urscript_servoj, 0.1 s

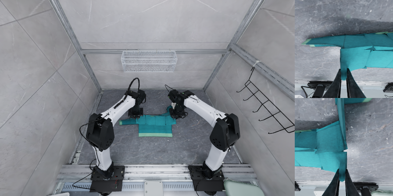R joints 27 109 94 -75 0 25, 320 -142 128, 0 0 -100, 3 -100 0, 11. L joints -29 110 95 -77 -1 -29, 319 141 128, -1 1 -100, 3 -100 -1, 11. Camera -47 64 799, 64 0 -77, 0 -100 0
servoj([0.4777, 1.9012, 1.6489, -1.3118, 0.0014, 0.4335]) # right
rq_move(224) # right
servoj([-0.5045, 1.9133, 1.6647, -1.3367, -0.0133, -0.5120]) # left
rq_move(224) # left

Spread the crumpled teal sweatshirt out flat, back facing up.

servoj([0.4812, 1.8857, 1.6460, -1.3357, -0.0030, 0.4407]) # right
rq_move(255) # right
servoj([-0.5086, 1.9092, 1.6665, -1.3531, -0.0112, -0.5136]) # left
rq_move(255) # left
